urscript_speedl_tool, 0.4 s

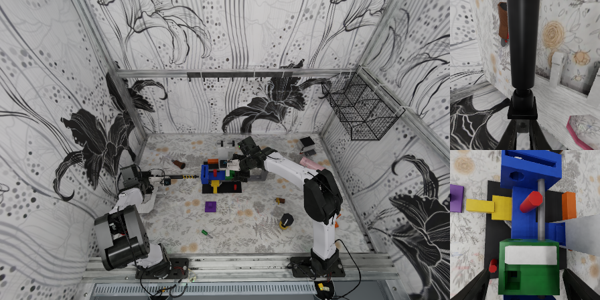R 36 773 512, -51 83 23, -2 -28 96, 82. L -363 792 488, -3 70 72, 1 72 -70, 12. Camera 895, 0 77 64, 100 1 0

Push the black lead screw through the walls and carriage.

speedl(in_tool([0.002, 0.002, 0.018, 0.00, 0.00, 0.00]), a=5) # right
rq_move(33) # right
speedl(in_tool([-0.001, 0.002, 0.001, 0.00, 0.00, 0.00]), a=5) # left
rq_move(255) # left
